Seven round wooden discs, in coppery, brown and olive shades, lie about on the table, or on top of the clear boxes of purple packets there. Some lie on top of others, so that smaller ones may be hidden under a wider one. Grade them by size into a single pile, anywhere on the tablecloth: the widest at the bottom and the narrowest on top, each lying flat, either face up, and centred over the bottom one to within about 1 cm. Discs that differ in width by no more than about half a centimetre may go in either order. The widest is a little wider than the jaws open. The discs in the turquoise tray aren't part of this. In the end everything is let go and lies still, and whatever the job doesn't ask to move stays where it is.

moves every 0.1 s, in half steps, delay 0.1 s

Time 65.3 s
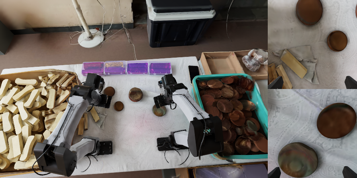C563 R541705329494599515595501531094 L450686323503597524599500485094

R488506455500496500500
R492510466
R493512474500498498500
R493510482
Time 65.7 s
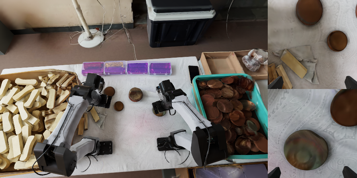C563 R540707323494599514594501533094 L450686323503597524599500485094

R495506488504498500500
R497504490
R494504492506496500500
R492504492506496500500
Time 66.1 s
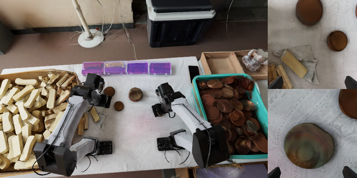C563 R539709319494599512594501534094 L450686323503597524599500485094

R494502496506498500500
R496496500
R498494504
R498494504
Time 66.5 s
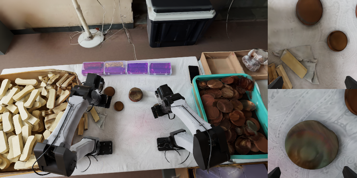C563 R539710318494599512594502534094 L450686323503597524599500485094

R500494502
R500494502
R500494500
R500494500
R500494500
R500494500
R500494500
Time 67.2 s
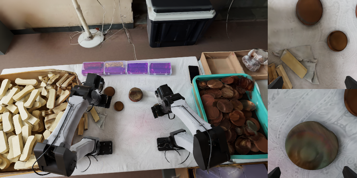C563 R539710318494599513594501534094 L450686323503597524599500485094

R500494502
hold
hold
hold
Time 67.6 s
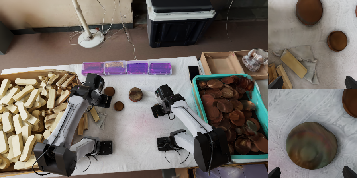C563 R539709319494599515594501535094 L450686323503597524599500485094

R500512502
R500524502
R500524502
R498524508
R495522516
R495522518
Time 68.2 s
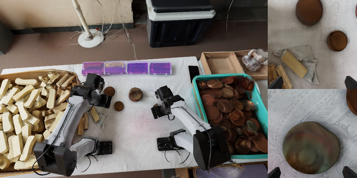C563 R539713319494599514594501535094 L450686323503597524599500485094

R495516514
R495510516
R495508516
R495510518
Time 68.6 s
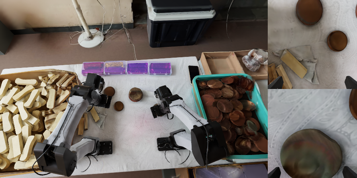C563 R538715321494599515594501535094 L450686323503597524599500485094

R493508520
R493504520
R495498518
R495494516
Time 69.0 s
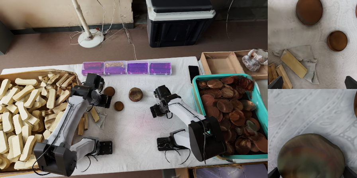C563 R538717321494599513594501535094 L450686323503597524599500485094

R495494514
R495494512
R495494512
R495494512
R495494512
R495494512
R497496510
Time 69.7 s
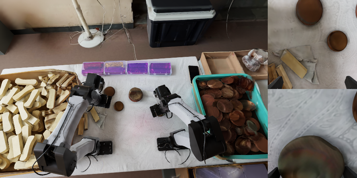C563 R537716323494599514594501535094 L450686323503597524599500485094

R498498506
hold
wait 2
R500500502500500500494
R500500500500500500494
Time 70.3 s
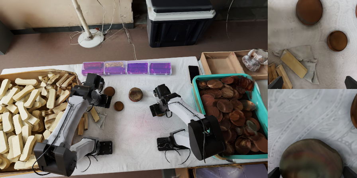C563 R537716323494599515594501535092 L450686323503597524599500485094

R500500500500500500489
R500500500500500500489
R500500500500500500489
R500500500500500500494
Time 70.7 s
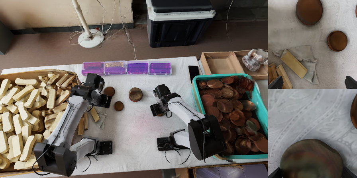C563 R537716323494599515594501535087 L450686323503597524599500485094

R500500500500500500494
R494478504500498500494
R489454509500496500504
R463436526500490500500
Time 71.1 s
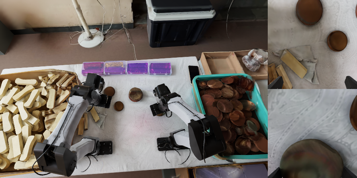C563 R536713325493599516593501536087 L450686323503597524599500485094

R442432535498486500500
R432452534494484498500
R436472531492486496500
R449486523492490496500
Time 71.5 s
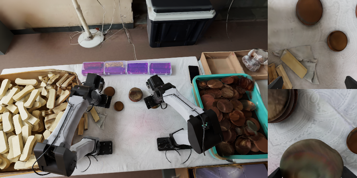C563 R524703334491598517590501545087 L450686323503597524599500485094

R448490527492490496500
R444488535496490498500
R442490535496488498500
R440492535498488498500
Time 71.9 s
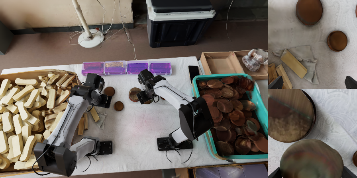C563 R513701340490598515586500551087 L450686323503597524599500485094

R442494535496488498500
R446496533496488498500
R467498520496492498500
R477508511496492498500
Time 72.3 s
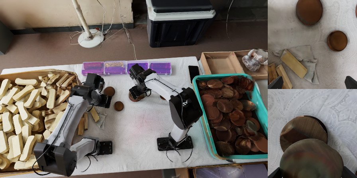C563 R503700347489598515583500555087 L450686323503597524599500485094

R482514507496492498500
R477520511496490498500
R477518511496490498500
R481514509498490498500
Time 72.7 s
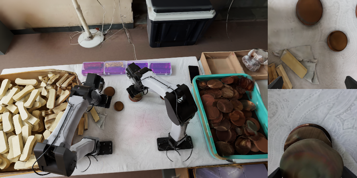C563 R500703349491599513582500557087 L450686323503597524599500485094

R486508507498492500500
R492510502498494500500
R496514502
R498520498
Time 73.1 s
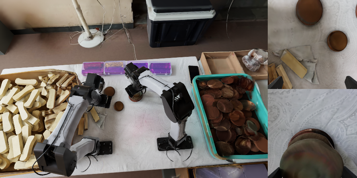C563 R499703350491599513581500558087 L450686323503597524599500485094

R500524498
R500522496
R502520492
R504518492
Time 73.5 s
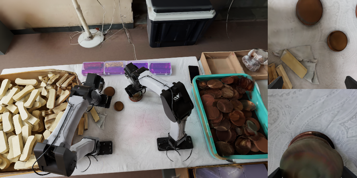C563 R498704351490599514581500558087 L450686323503597524599500485094

R505516490
R505516490496496498500
R505516488496496498500
R507516488496496498500
R507516490496496498500
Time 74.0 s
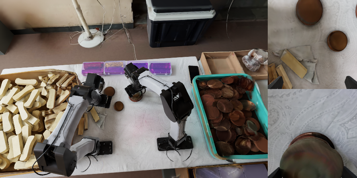C563 R498705351490599514581500558087 L450686323503597524599500485094

R507514490496496498500
R505512490
R505512490496496498500
R505512490496496498500
R505512490496496498500
R505512490
R505512490496496498500
R504512492
R502510494
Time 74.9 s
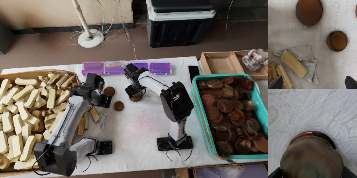C563 R498706350491599513581500559087 L450686323503597524599500485094

R502506496
R502504498
R500504498
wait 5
R502506498
R502508500
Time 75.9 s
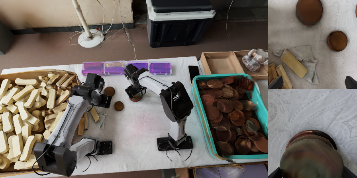C563 R499707350491599512580500560087 L450686323503597524599500485094

R500506500500500500514
R500504502500500502508
R500500502500500502506
hold
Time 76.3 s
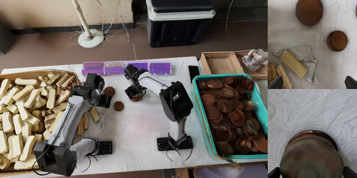C563 R499707350491599512580500560094 L450686323503597524599500485094

hold
hold
R509472490
R515444481
R517424477
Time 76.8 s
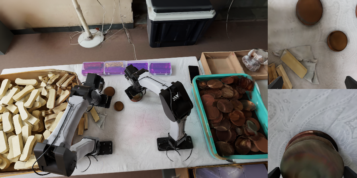C563 R499707349491599511580500560094 L450686323503597524599500485094

R543424486504508502500 L501508516
R566436498506516502500 L502516534498498500500
R572458502504518502500 L502518540
R584482498500524500500 L503518558
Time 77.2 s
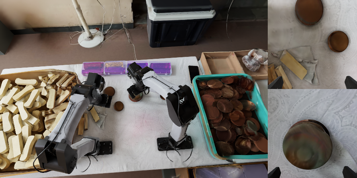C563 R506699348491599513583500555094 L450689325503598520599500485094

R584496498500526500500 L504516570504498498500
R590500499502528500500 L505518584504498498500
R590496507504530502500 L505524586502498500500
R586494511508532502500 L505526586
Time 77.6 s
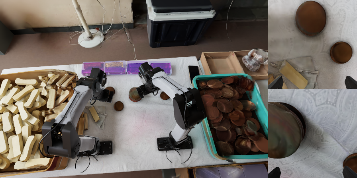C563 R519702346494599510589500545094 L450693334502598518599500486094

R583496514508532502500 L505526584504498498500
R583500512508530502500 L504532580502498498500
R581502512508530502500 L504536574
R572500510508526502500 L505536562502498500500
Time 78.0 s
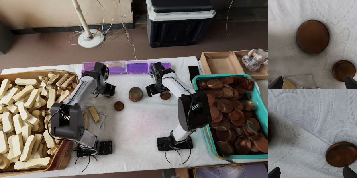C563 R534704348496599511596500529094 L451699345502599516599500487094

R555496511510520503500 L503530550
R542498510510516501500 L504526540
R532502510510512501500 L502524530504498498500
R526502509508510500500 L501522524
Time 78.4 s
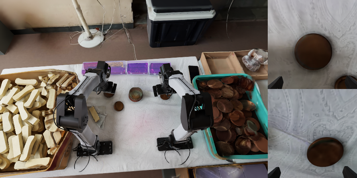C563 R543707348498599512599500517094 L452705352502599516599500487094

R521500511508508500500 L501520520
R519498511508508500500 L499520516
R518500507506506500500 L499520512500498500500
R518502505506506500500 L499522510
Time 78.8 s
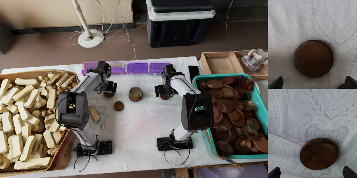C563 R546709349498599514599500514094 L452707354502599517599500487094

R518502505504506500500 L500524508
R516502505504506500500 L500520508
R512498507504504500500 L500516506
R508496504 L500512502
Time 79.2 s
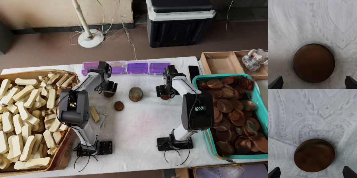C563 R548710349498599514599500511094 L452709355502599517599500487094

R506496502 L500510500
R506496502 L498510500
R504496502 L498510498
R504496500 L498510498
R504496500 L498510498
R504496500 L498510498
R504496500 L498510498
R504496500 L498510498
R504496500 L498508498
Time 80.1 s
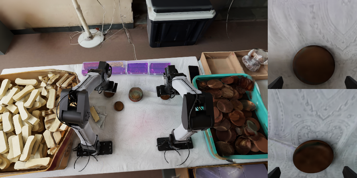C563 R548710349498599515599500511094 L452709355502599517599500487094

R504496500 L498506498
R502496502 L498506498
R500496502 L498506498
R500496502 L498506498
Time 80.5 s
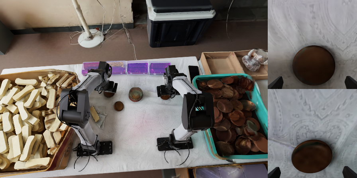C563 R549710349498599515599500510094 L452710355502599517599500488094

R500496502 L498506498
R500496502 L500504498
R500496502
R500496502
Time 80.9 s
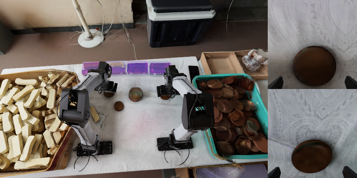C563 R549710349498599515599500510094 L452710355502599516599500488094

R500496500
R500496502
R500496502
R500496500
R500496500
R500496502
R500496502 L500512498
R500496502 L502520498
R500496502 L502526498
R500496502 L502518502
R500496502 L504512508
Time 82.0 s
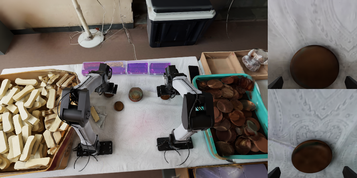C563 R549710349498599515599500510094 L452714354502599515599500489094

R500496502 L503510512
L503512514
L503516512
L503512510
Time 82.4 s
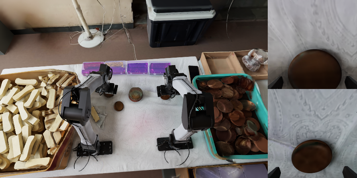C563 R549710349498599515599500510094 L452716355502599515599500489094

L504506508
L502500506
L502498504
hold
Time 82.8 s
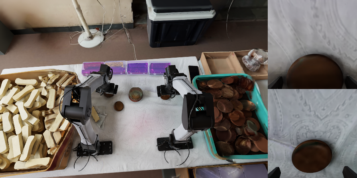C563 R549710349498599515599500510094 L452717356502599516599500489094

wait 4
L502498502500502500494
L502500502500502500494
L502498502500500500489
L502498502500500500489
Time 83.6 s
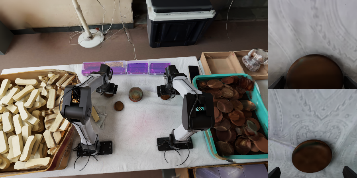C563 R549710349498599515599500510094 L452717356502599516599500489085

L502498502500502500489
L502498502500500500489
L502498502500500500489
L502498502500500500494
